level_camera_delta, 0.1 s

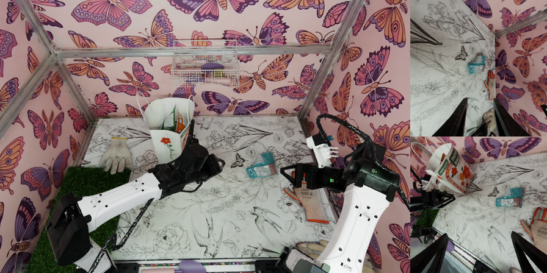R 267 584 340, -53 62 58, 85 42 32, 94. L 45 682 416, 62 57 54, 66 -75 3, 40. Camera 898, 0 78 63, 100 0 0

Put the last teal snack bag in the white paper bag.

R500500500500500500500 L523522508496494492501
